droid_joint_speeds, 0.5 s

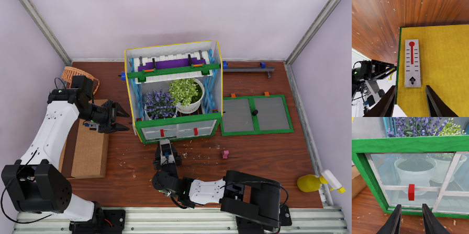R joints 73 113 46 47 62 19, 259 57 109, 97 18 -16, 17 -98 -2, 34. L joints 1 96 82 -71 42 -94, 320 191 177, 5 -67 -74, 100 5 2, 49. Camera 9 11 875, 42 0 -91, -2 -100 -1

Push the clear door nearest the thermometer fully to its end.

[-0.09, 0.07, 0.10, 0.01, -0.06, -0.03, 0.63, 0.10, 0.02, 0.16, -0.15, -0.01, 0.07, 0.46]
